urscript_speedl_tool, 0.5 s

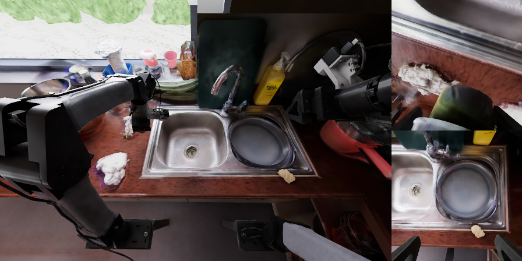R 288 246 220, -1 87 49, 100 -1 2, 92. L -248 467 351, -32 93 17, 21 25 -94, 83. Camera 760, 0 83 55, 100 0 0

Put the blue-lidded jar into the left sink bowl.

speedl(in_tool([0.000, 0.000, 0.000, 0.00, 0.00, 0.00]), a=5) # right
rq_move(0) # right
speedl(in_tool([0.129, 0.069, -0.003, -0.07, -0.06, -0.20]), a=5) # left
rq_move(137) # left
